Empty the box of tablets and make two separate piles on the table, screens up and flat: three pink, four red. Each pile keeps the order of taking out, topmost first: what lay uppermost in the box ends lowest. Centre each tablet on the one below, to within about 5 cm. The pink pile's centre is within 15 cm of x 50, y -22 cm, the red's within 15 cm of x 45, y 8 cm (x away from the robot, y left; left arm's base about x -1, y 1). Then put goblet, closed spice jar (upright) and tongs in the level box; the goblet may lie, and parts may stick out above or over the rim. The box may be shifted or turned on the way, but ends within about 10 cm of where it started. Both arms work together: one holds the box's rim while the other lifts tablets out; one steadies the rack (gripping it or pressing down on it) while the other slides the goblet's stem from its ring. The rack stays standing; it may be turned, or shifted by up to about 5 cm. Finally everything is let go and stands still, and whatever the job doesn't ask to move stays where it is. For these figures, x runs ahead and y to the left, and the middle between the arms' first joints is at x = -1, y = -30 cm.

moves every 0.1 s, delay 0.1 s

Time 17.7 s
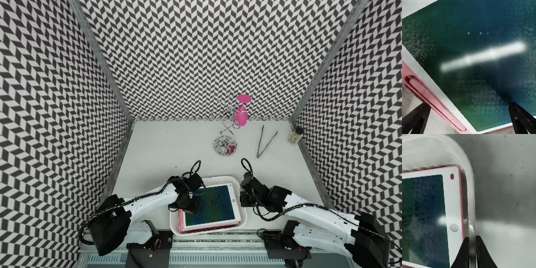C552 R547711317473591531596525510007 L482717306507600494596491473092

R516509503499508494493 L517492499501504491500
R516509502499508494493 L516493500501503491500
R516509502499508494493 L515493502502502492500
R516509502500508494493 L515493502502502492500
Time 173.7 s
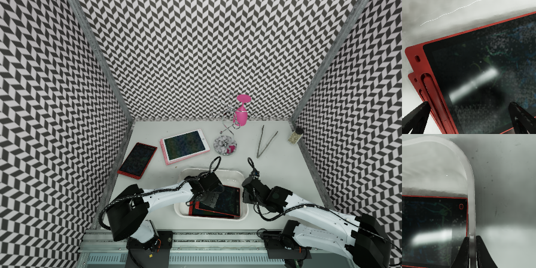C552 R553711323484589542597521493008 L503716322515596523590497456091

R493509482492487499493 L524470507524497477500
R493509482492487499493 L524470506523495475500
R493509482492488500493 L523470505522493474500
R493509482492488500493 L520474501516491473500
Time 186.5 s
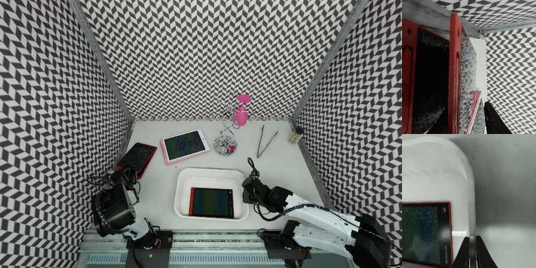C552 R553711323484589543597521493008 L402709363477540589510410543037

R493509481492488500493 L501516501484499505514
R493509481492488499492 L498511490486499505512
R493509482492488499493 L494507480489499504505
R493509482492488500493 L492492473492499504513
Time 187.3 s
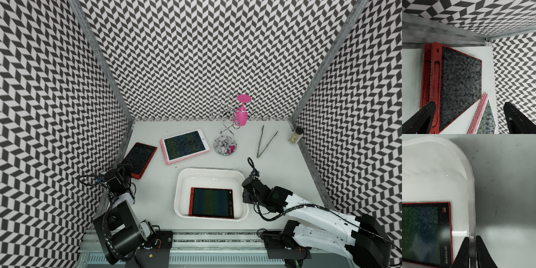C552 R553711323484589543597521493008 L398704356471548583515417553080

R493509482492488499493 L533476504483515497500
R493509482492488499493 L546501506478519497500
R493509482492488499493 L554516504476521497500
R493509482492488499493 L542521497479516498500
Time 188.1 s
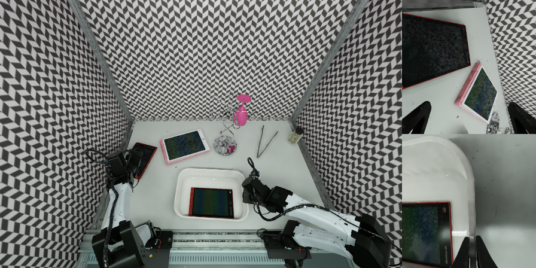C552 R553711323484589543597521493008 L417688361494561579533426559090

R494509481492488499493 L538510493484517505500
R493509482492488499493 L533510492486514504500
R493509482492488499493 L533509490486515505500
R493509482492488499493 L535510487485517506500
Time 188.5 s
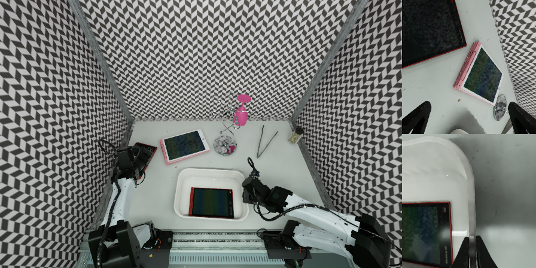C552 R553711323484589543597521493008 L429688363506567574546432558090

R494509482492488499493 L529509488487514506500
R494509481492488499493 L531509486487516507500
R493509481492488499493 L533510482486517508500
R494509481492488499493 L527508485488514507500
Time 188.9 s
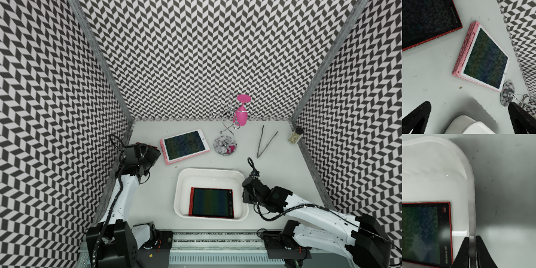C552 R553711323484589543597521493008 L440690361516574566558439554090

R494509482492488499493 L529508482488516507500
R494509482492488499493 L530510479487517508500
R494509481492488499493 L538510475485521510500
R494509481492488499493 L540510472485523511500
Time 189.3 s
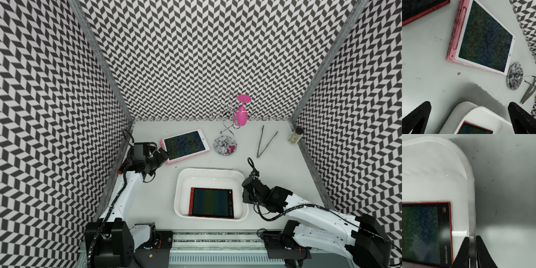C552 R553711323484589543597521493008 L451690359523579557570445547090

R494509482492488499493 L535510469485523512500
R494509481492488499493 L532511466485523512500
R494509481492488499493 L529511464486523513500
R494509482492488499493 L528511462486524513500
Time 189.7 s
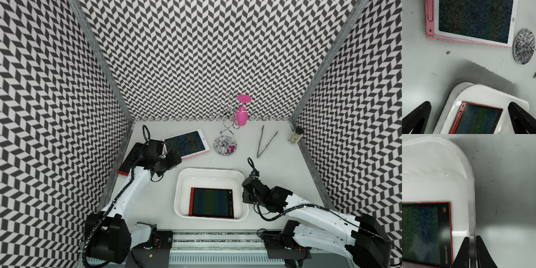C552 R553711323484589543597521493008 L465691353530585543583454532090

R494509482492488499493 L525511460487524513500
R494509482492488499493 L523510460487524514500
R494509481492488499493 L520510458488524514500
R494509481492488499493 L518510458488525514500
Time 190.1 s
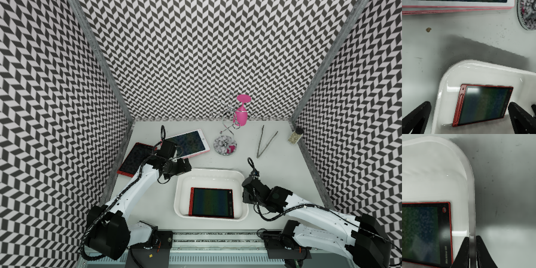C552 R553711323484589543597521493008 L477693345532590528592463512090

R494509481492488499493 L515510457489525515500
R494509481492488499493 L513510457489525515500
R494509482492488499493 L510510456490525515500
R494509482492488499493 L507511456490525516500
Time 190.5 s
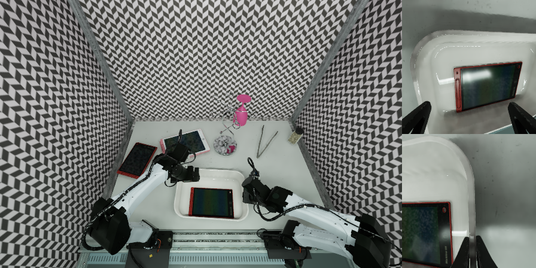C552 R553711323484589543597521493008 L486696335530594514595471490090

R494509482492488499493 L504512456491524516500
R494509482492488499493 L501513459492523515500
R494509481492488499493 L496510467493518514500
R494509481492488499493 L492512473494514512500
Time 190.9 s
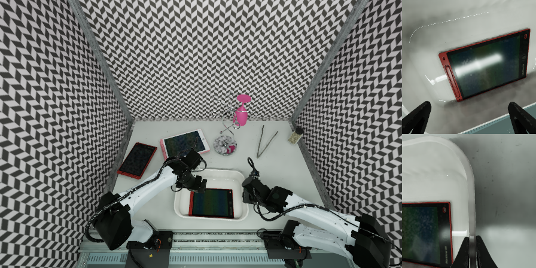C552 R553711323484589543597521493008 L492699324525597502592477469090

R494509482492488499493 L489514477495511512500
R494509482492488499493 L488514479495509511500
R494509481492488499493 L487515479495508511500
R494509481492488499493 L487515481495507510500
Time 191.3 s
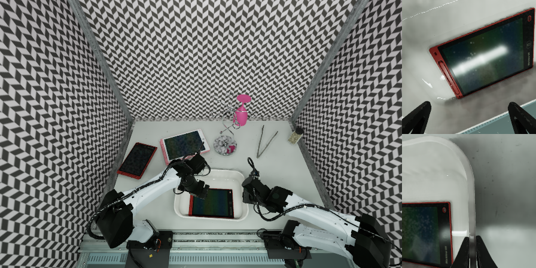C552 R553711323484589543597521493008 L493701320521598498590480460090

R494509481492488499493 L487514483496506510500
R494509481492488499493 L488513484496506509500
R494509482492488499493 L488512484496506509500
R494509481492488499493 L488511484496506509500
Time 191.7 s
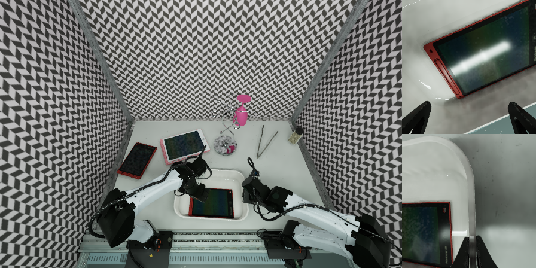C552 R553711323484589543597521493008 L493704318519598497588481457090

R494509481492488499493 L487509486496505509500
R494509481492488499493 L487507487497504509500
R494509481492488499493 L486506488497503509500
R494509482492488499493 L486506488497503509500
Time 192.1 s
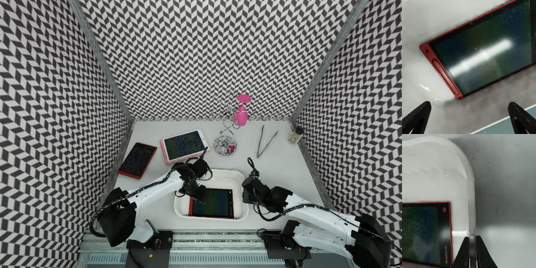C552 R553711323484589543597521493008 L494705317519598496587482455090

R494509481492488499493 L486505488496503509500
R494509481492488499493 L485505488496502508500
R494509481492488499493 L486505489496502508500
R494509481492488499493 L488503491497501506500
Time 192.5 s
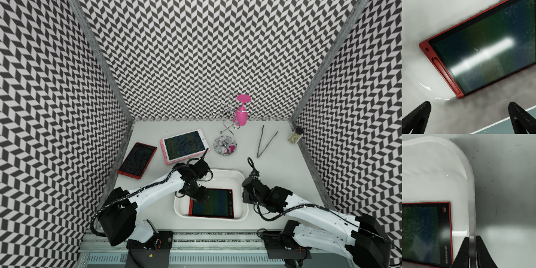C552 R553711323484589543597521493008 L493706316516599495587484453091

R494509481492488499493 L492502493498501504500
R494509482492488499493 L495501496
R494509481492488499493 L498500498
R494509481492488499493
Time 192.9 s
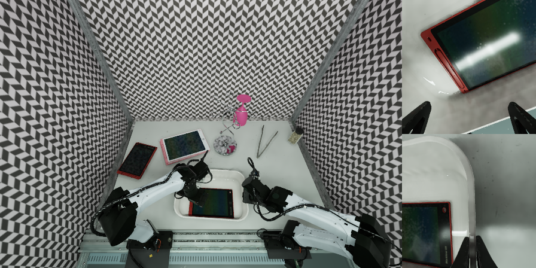C552 R553711323484589543597521493008 L490707314511599493587487453091

R494509481492488499493
R494509482492488499493
R494509482492488499493
R494509481492488499493
R494509481492488499493
R494509481492488499493
R494509482492488499493
R494509482492488499493
R494509481492488499493
R494509481492488499493 L502512502
R494509482492488499493 L503523503
R494509482492488499493 L502523503
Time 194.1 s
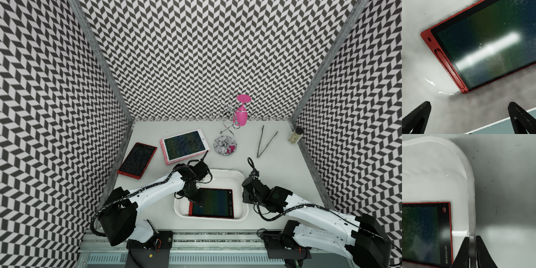C552 R553711323484589543597521493008 L490708314511599493587487453091

R494509481492488499493 L503524504
R494509481492488499493 L505522505
R494509481492488499493 L504522505
R494509481492488499493 L502519504
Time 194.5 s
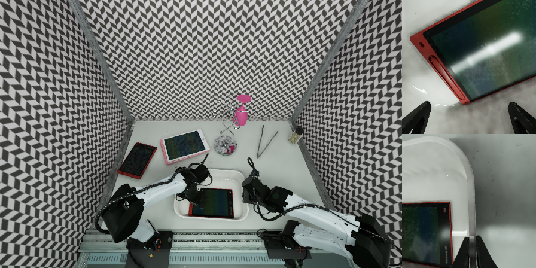C552 R553711323483589543597521493008 L491715315511599493587487453091

R494509481492488499493 L502515504
R494509482492488499493 L502513503
R494509482492488499493 L500513502
R494509481492488499493 L499513501
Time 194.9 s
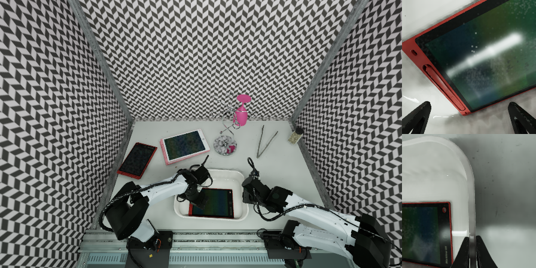C552 R553711323483589543597521493008 L492719315512599493587487453091

R494509481492488499493 L499513501
R494509481492488499493 L499513501
R494509481492488499493 L499511501
R494509481492488499493 L499508501
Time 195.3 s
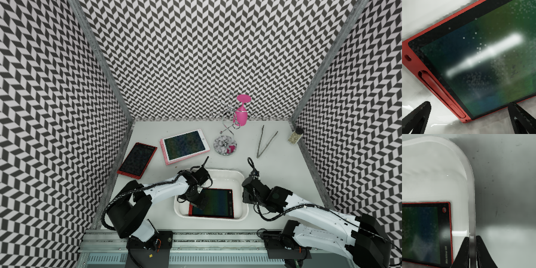C552 R553711323483589543597521493008 L492722315512599493587487453091

R494509481492488499493 L499506501
R494509482492488499493 L498505500
R494509482492488499493 L498505500
R494509481492488499493 L497504499
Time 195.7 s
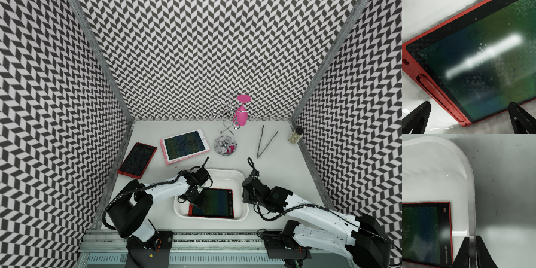C552 R553711323483589543597521493008 L492723316512599494587486453091

R494509481492488499493 L497503499
R494509481492488499493 L498502500
R494509481492488499493
R494509482492488499493
